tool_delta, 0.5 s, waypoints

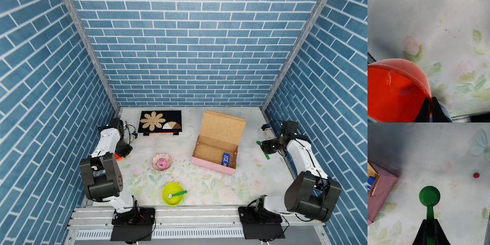R 446 738 443, -10 90 43, 97 -1 24, 11. L -324 776 412, -12 99 4, 86 13 -49, 5. Camera 889, 1 77 64, 100 -1 0

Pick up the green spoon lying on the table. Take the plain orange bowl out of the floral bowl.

R476476465503503499489 L517492515503503504495
